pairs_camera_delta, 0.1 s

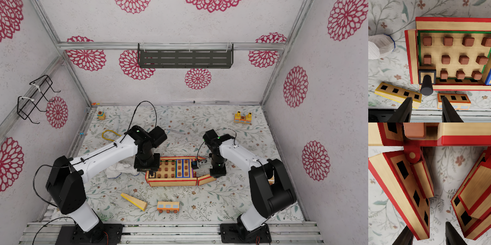R 147 234 875, 2 64 77, -1 -77 64, 42. L -150 210 825, 1 63 78, 100 -2 0, 39. Camera 890, -1 -63 -77

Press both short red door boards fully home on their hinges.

R: position x=-2 y=-3 z=+1 rotation rx=+0.8 ry=-0.5 rz=+0.4 | L: position x=+0 y=+0 z=+0 grip=-1
